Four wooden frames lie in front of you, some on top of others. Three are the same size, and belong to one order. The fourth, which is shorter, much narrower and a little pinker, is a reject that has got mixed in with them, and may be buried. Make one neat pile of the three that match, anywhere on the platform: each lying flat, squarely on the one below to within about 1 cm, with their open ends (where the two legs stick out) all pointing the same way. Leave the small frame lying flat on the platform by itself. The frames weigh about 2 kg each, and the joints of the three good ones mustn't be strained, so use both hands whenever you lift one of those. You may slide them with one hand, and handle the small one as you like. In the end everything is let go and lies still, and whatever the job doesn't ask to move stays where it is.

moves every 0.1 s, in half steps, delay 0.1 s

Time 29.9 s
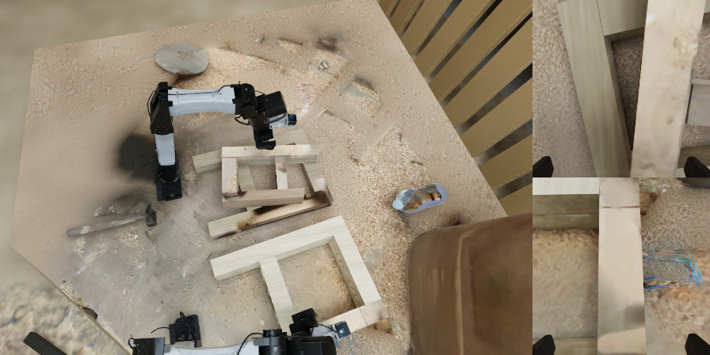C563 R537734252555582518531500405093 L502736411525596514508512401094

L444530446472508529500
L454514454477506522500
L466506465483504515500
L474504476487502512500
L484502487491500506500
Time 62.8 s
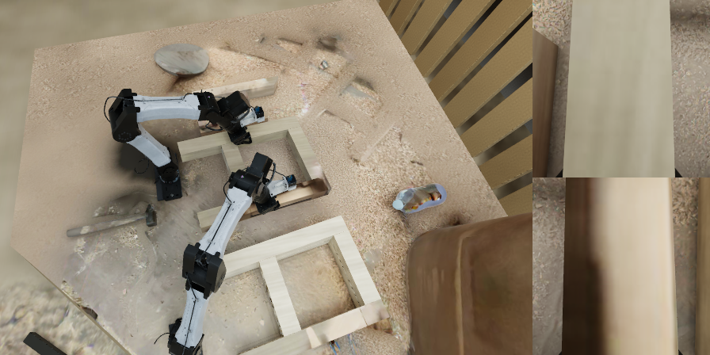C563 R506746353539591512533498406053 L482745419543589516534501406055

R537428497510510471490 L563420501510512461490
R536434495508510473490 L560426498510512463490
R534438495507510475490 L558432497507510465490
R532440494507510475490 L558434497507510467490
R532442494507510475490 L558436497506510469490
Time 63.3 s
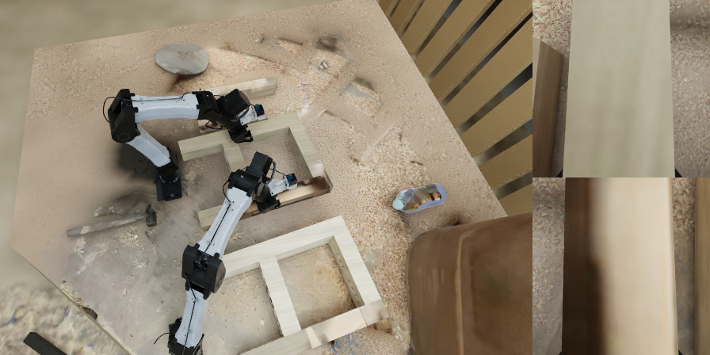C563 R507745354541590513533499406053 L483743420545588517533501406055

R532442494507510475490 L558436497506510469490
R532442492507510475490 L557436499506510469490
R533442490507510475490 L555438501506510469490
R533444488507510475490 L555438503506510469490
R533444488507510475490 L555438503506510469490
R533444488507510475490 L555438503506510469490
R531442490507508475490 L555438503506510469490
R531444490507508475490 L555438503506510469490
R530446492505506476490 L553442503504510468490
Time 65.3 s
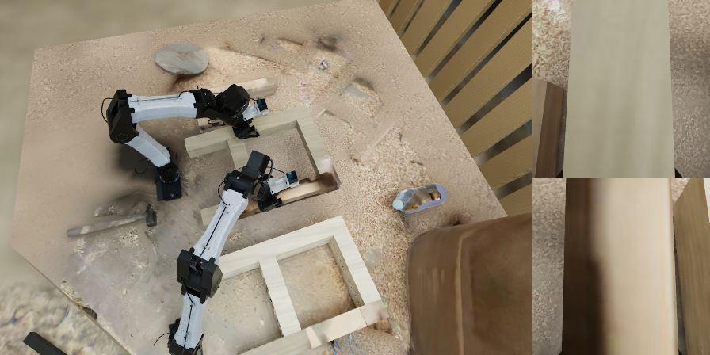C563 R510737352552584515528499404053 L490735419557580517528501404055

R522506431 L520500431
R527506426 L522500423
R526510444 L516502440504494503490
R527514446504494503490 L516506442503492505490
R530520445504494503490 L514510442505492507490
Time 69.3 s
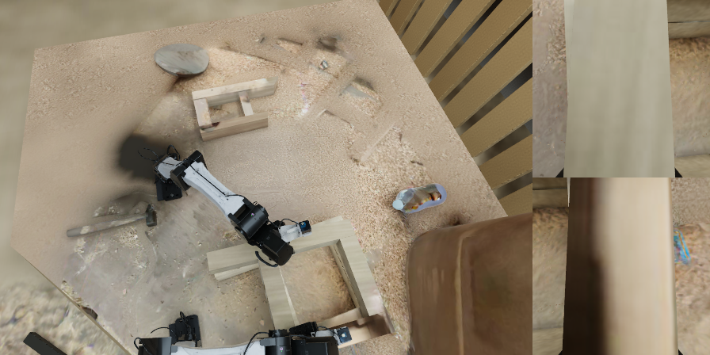C563 R535739247548588508525495403053 L518741315553585509524495403055

R539526549522486492490 L496498538525482489490
R539526549522486492490 L496498538525482489490
R539526549522486492490 L496498538525482489490
R535522548520488492490 L497498536523484488490
R528510541518492491490 L497492534521488488490
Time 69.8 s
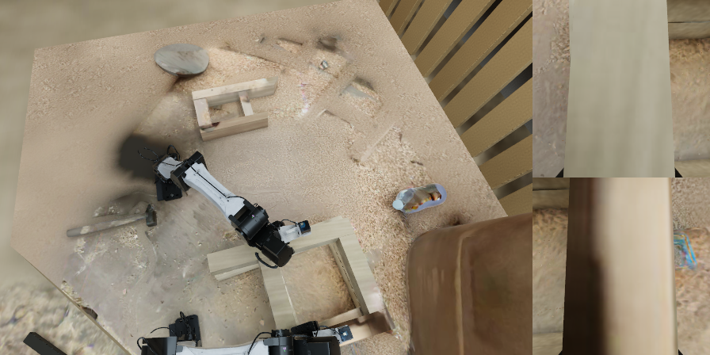C563 R537742249548587512528497404053 L518742316553584513528497404055

R523500529516496491490 L500488529518490489490
R518490524514498493490 L501484525514494491490
R514484519510500492490 L502482521512496492490
R514480513508500491490 L504482519512496492490
R510480510507502493490 L503484517510498492490
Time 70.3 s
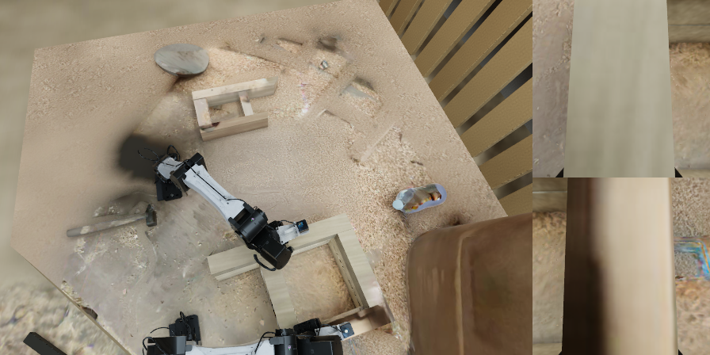C563 R539745251548587515531500405053 L517743318554583517530500405055

R508482510507502493490 L501484515509498494490
R505484507505502495490 L499488514509498496490
R501486506505502497490 L500490512507498497490
R499488504 L498494510506500499490
R498490502 L498496510
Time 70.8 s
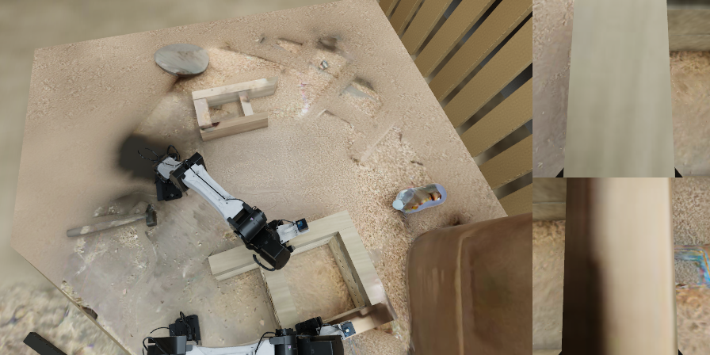C563 R540744252550585518532501405053 L518741318556580520531501405055

R498490500 L498498508
R498490500 L498498508
R498490498 L499500506
R498490498 L497502505
R499490496 L497502504
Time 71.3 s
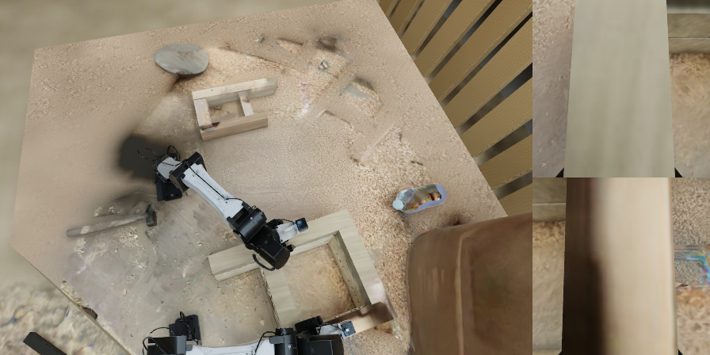C563 R540744253549585518531502405053 L518740319557580521531502405055

R499492496 L497504504
R501492496 L498504502
R501492496 L498506502
R501492496 L498506502
R501492496 L498506502
R502494498496500499490 L498508502498498502490
R502498502494498499490 L498510500494498499490
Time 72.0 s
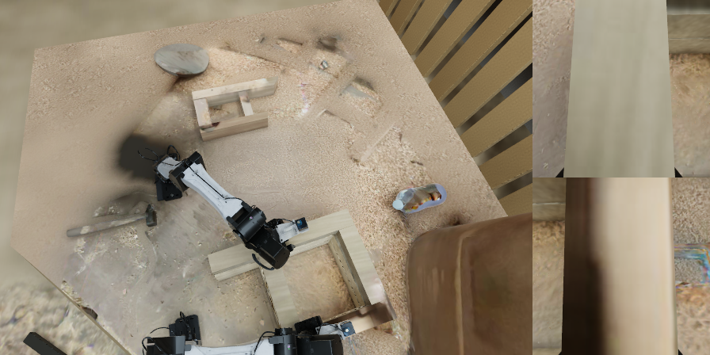C563 R540743253549585518531503405053 L518740319557580521531503405055

R504504503494496499490 L496518501494498499490
R503508505495496497490 L496522499494498499490
R504512501 L499524496
R505518497 L501526494
R505520497 L501524496
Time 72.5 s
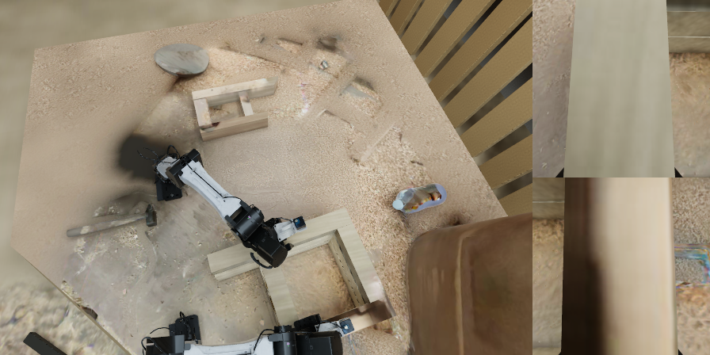C563 R539744254549585517531501405053 L517741320558579520532500405055

R505520497 L501524496
R506518499 L501520496
R506518499 L500518498
R506518499 L500518498
R506518499 L500518498
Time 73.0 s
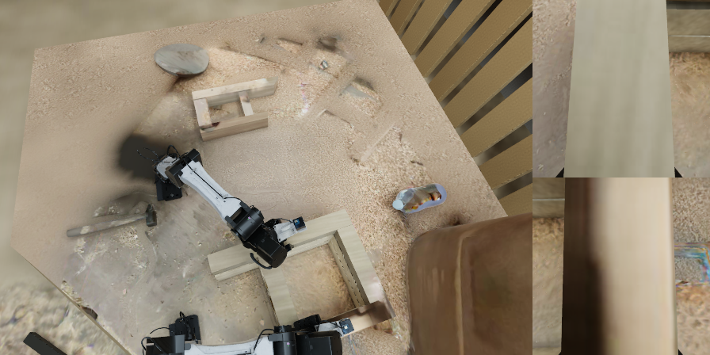C563 R539744253549586516531500405053 L517742320558579519532500405055

R506516501 L500516498
R506510501 L500510498
R506506501 L501506496
R506504501 L501506496
R506504501 L501504496
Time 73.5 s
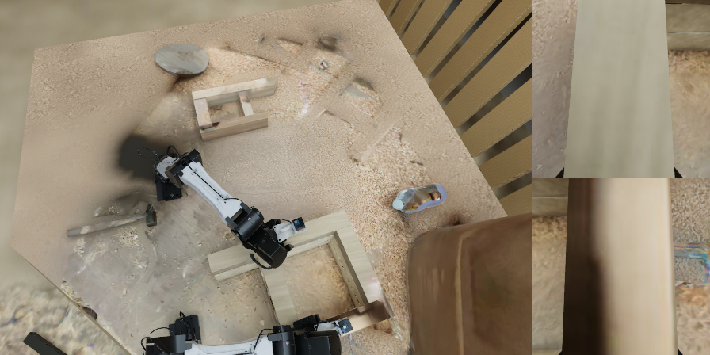C563 R539746254550585517532500405053 L517744320558579520532500405055

R490520500498496508490 L498524502500498508490
R475536501499496516490 L494542507502496513490
R473540501498496518540 L493546507501496515540
R469542500498494520540 L492550509501496515540
R473536501498496518536 L494542507502496513535
R453550499496494528500 L496538509502496511500
R449552498496496532500 L500530510502496509500
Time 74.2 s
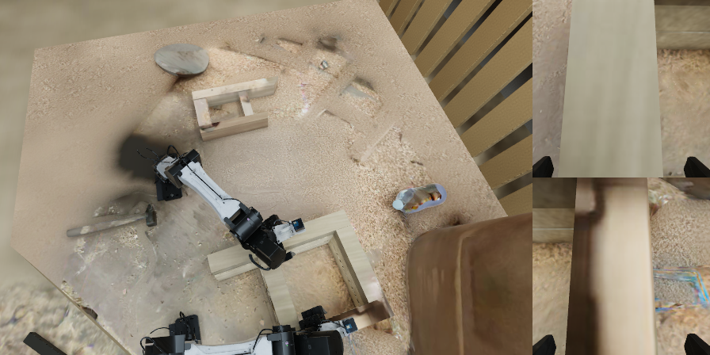C563 R546741254560578518531498405093 L517743319559579519531499405094

R451552498496496532500 L502522509501496506500
R444536495495496534500 L496504507502496502500
R438522493495496534500 L493490507502496500500
R426504491494494538500 L482474507506496499500
R413500488493494544500 L478464508508496500500
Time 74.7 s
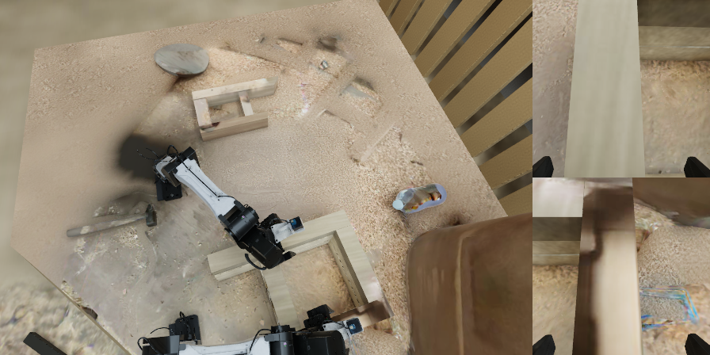C563 R549732255567572518530496405093 L517735317564575517530496405094

R405514487492494551500 L475474513512494502500
R401536486492494558500 L476490520513492505500
R402564488492494562500 L469514532514492511500
R408582489492494562500 L463532541513490515500
R414590493492494562500 L448542557513490517500
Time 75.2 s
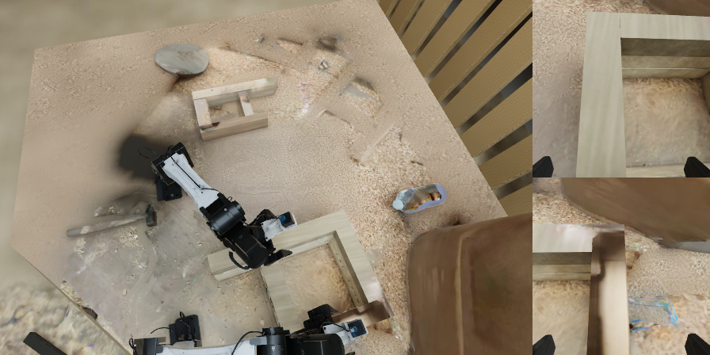C563 R547715254571568518529496404093 L511718315573567516528493404094

R422588494492494558500 L437550567512490519500
R428584493493494556500 L431554570511492518500
R430586494493494556500 L439552561507492518500
R432590494493494556500 L449552551505492515500
R431596496493494556500 L461556541505492515500
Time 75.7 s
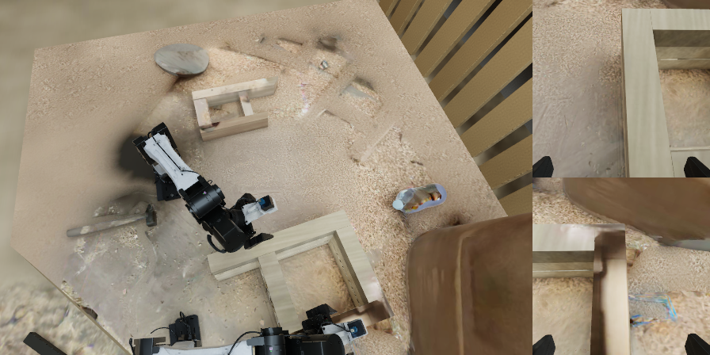C563 R546711253570569518529496404093 L498713327572567519528497404094

R434602495492494558500 L468564534507492518500
R434604495492494558500 L476566530507492518500
R436602495492494558500 L478566526507492518500
R436606495492494558500 L486566520509492518500
R436610495492494558500 L488564518507492518500
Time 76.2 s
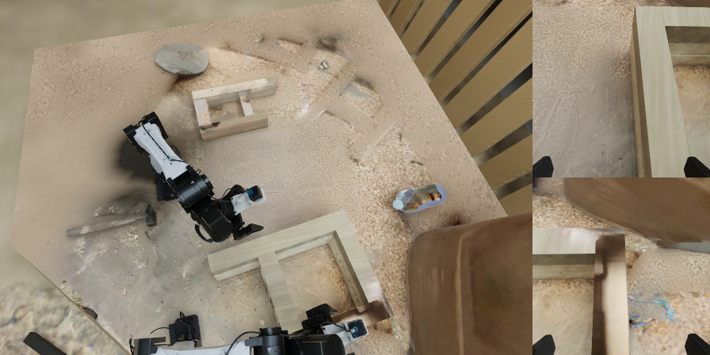C563 R546709253571568518529496404093 L492712331572567518528496404094

R436614495492494558500 L490564518509492518500
R438612495492494558500 L485566522508492520500
R438610495492494558500 L483564521509492518500
R438604495493494556500 L483564523509492518500
R438584495494494548500 L488566520510492520500
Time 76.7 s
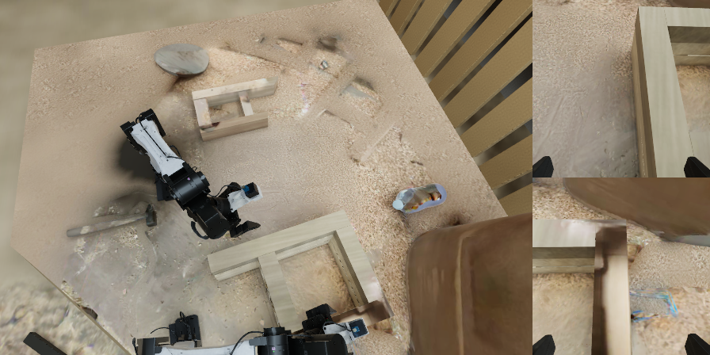C563 R545715254565574518530497405093 L490712333573566518528495404094

R438564495494494540500 L493566515510492520500
R440558496494496538500 L497568514510492520500
R440558496494496538500 L497568514510492520500
R442556496495496536500 L497568514510492520500
R447550497497498534500 L497568514510492520500
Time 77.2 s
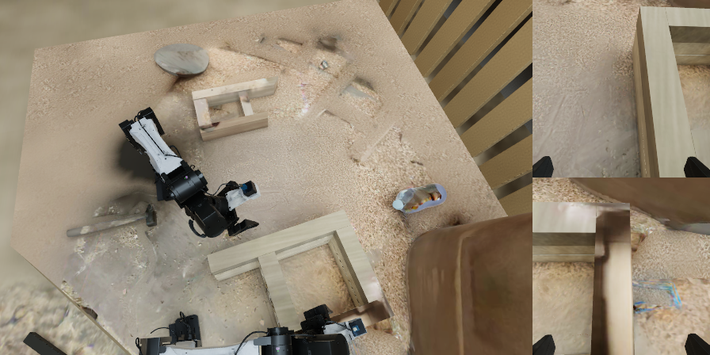C563 R544717253562576518531497405093 L489712333573566518528495404094

R454544497498498530500 L496566509510494520500
R460536498499500524500 L497558504509496518500
R466524497498500518500 L500542502505498513500
R474516499499500514500 L498520500501500506500
R480510500500500510500
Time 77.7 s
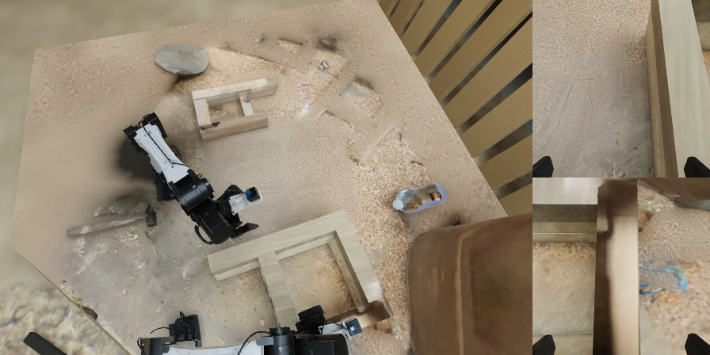C563 R539722253553583518533500405093 L488720335566571524531503405094

R488506500
R496500499 L500494498
R500498500 L502494498
R502496500 L502494500
R504496501 L502494500
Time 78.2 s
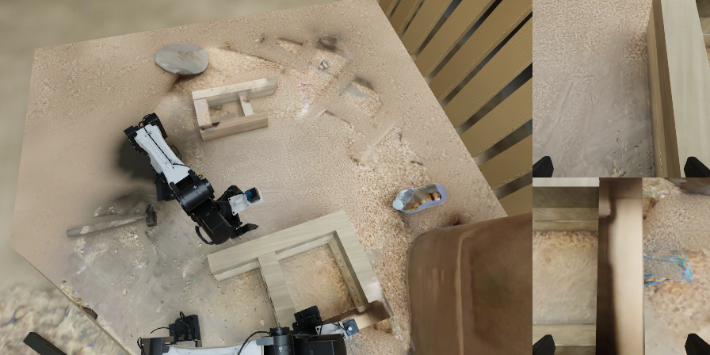C563 R537723253550585518533501405093 L488721334566572523531502405094

R504496501 L502494498
R504496501 L502494500
R504496501 L500494500
R502496500 L500494500
R502496500 L500494500
L500494502
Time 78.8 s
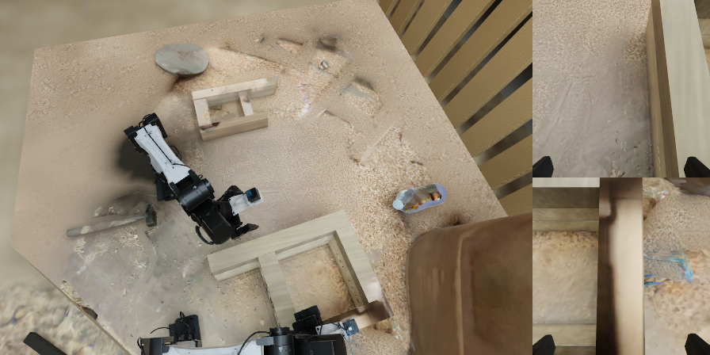C563 R537723253550585518533501405093 L489721334566572523531502405094

L500494502
L500494502
hold
hold
hold
hold
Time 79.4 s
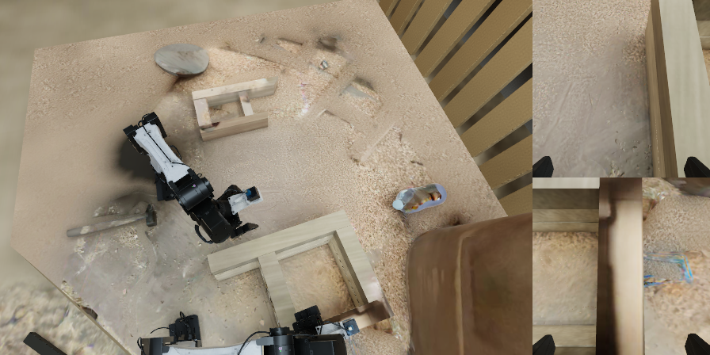C563 R537723253550585518533501405093 L488720334566571523531501405094

hold
hold
hold
hold
hold
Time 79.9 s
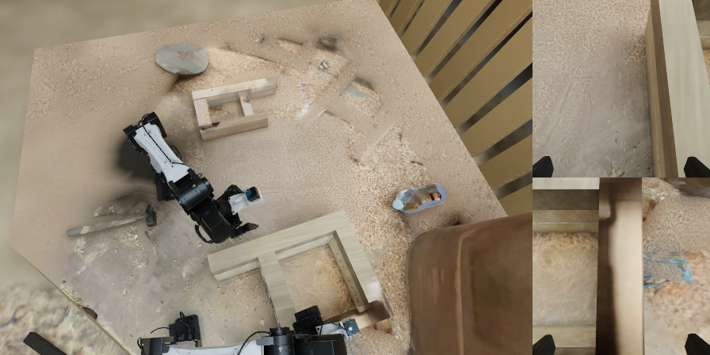C563 R537723253550585518533500405093 L488720334566571523531501405094

hold
hold
hold
hold
hold
